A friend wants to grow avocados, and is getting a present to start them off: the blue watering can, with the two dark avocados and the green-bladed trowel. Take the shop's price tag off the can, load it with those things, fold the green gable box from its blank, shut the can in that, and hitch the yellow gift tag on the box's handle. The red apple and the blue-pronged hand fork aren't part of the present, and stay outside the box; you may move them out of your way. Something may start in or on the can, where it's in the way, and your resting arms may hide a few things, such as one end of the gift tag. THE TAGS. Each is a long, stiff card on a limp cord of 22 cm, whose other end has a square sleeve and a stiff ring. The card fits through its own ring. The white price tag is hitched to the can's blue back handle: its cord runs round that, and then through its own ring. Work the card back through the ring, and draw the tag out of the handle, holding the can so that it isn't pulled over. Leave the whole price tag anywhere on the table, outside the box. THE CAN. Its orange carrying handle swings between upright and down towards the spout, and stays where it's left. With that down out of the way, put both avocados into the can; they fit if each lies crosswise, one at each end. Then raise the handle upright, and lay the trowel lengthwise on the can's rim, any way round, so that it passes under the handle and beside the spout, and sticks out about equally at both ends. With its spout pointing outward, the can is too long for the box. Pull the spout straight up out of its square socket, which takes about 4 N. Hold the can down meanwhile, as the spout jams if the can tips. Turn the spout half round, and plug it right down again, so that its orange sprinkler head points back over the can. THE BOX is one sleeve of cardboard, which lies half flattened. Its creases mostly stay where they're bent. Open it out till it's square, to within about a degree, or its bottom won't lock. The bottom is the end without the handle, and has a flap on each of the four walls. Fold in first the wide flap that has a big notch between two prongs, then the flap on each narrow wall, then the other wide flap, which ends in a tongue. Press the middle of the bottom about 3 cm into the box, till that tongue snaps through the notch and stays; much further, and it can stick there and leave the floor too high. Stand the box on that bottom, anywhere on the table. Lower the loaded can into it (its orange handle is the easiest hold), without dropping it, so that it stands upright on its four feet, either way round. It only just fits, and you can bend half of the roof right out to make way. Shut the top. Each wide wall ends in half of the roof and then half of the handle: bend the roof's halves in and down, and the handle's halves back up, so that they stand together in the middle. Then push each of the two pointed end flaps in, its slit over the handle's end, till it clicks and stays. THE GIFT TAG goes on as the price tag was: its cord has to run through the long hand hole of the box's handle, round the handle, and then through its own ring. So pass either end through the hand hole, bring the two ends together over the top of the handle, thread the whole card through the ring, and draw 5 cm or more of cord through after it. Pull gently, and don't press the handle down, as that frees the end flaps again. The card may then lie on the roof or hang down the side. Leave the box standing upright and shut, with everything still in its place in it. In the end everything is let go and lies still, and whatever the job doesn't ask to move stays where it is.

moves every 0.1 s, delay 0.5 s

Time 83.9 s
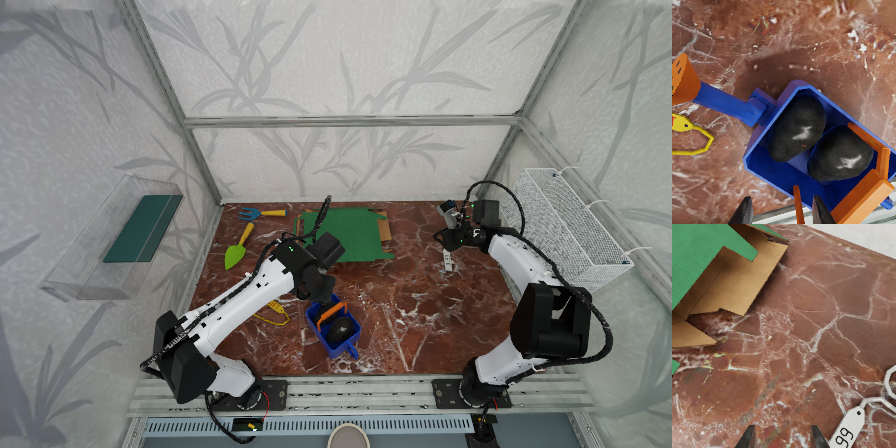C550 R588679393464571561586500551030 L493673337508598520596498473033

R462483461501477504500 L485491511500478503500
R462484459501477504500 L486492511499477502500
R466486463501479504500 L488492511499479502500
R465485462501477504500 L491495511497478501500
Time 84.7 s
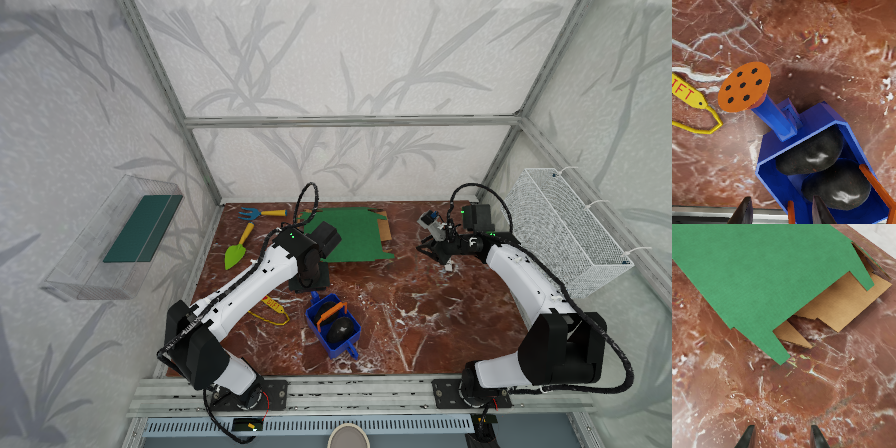C550 R567671375442567546561498579030 L487674342499599516599499511033

R461480465501472505500 L502501512491474496500
R459481465501470505500 L502504511490473497500
R460487465499470505500 L500499505492480498500
R461489464497470505500 L498494499496487499500
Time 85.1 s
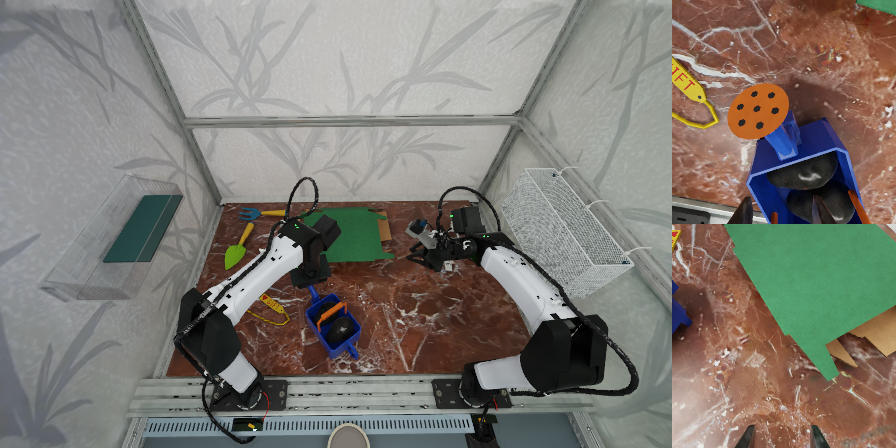C550 R558671367434567534545499589030 L486676346497599511596499529033

R463489464497470505500 L496490495498493500500
R464488464497471505500 L495489496499495501500
R464487464497471505500 L494489496499496501500
R465487463496471505500 L494489497500496501500
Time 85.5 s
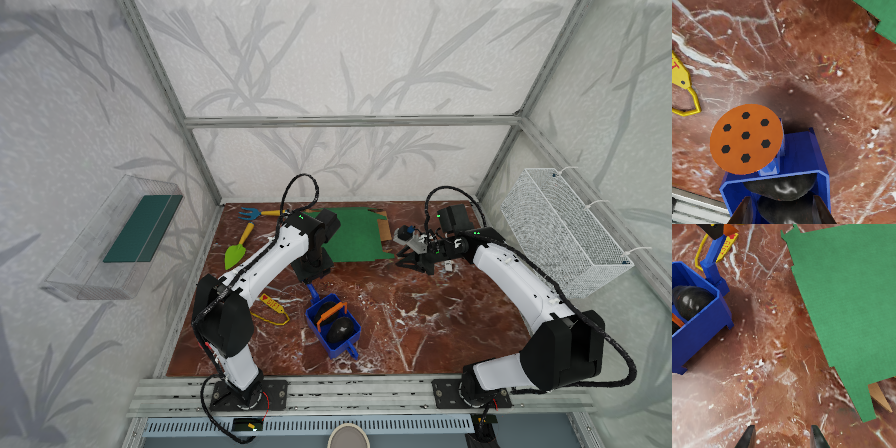C550 R546668359427566518521497598030 L488680351500600502587499549033

R466487463496471505500 L494489497500497501500
R467488462495471504500 L494489497500497501500
R467489461494471504500 L494489497500497501500
R468489461494472504500 L493489497500497502500
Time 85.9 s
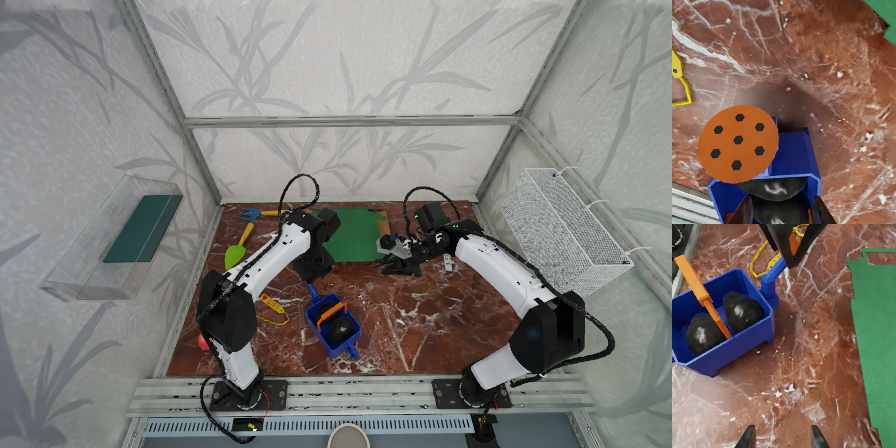C550 R534667351424565497493497600030 L489681351501600499584499554033

R480490468493480503500 L493489498500497502500
R486495470493486503500 L493489498500497502500
R489498473493490502500 L493489498500497502500
R487500474493492502500 L493489498500497502500
